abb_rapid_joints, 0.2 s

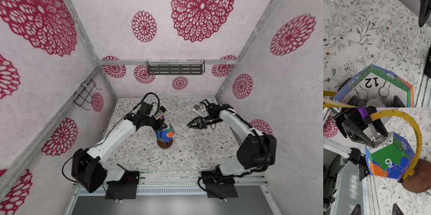R joints 4 94 77 -82 -72 -49, 254 -121 244, -13 94 -31, 66 -15 -73, 36. L joints -29 83 69 -38 36 8, 272 40 223, 16 -75 -64, -80 -48 36, 41. Camera -56 59 799, 64 0 -77, 0 -100 0
T_ROB_R: MoveAbsJ [4.3,93.8,76.7,-81.8,-72.4,-48.7], vmax, fine, tool0;
T_ROB_R: g_MoveTo 36.1;
T_ROB_L: MoveAbsJ [-28.8,82.7,69.0,-38.4,36.2,7.8], vmax, fine, tool0;
T_ROB_L: g_MoveTo 41.3;

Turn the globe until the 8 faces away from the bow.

T_ROB_R: g_MoveTo 36.0;
T_ROB_L: MoveAbsJ [-26.4,80.5,71.2,-43.8,37.0,9.9], vmax, fine, tool0;
T_ROB_L: g_MoveTo 42.0;
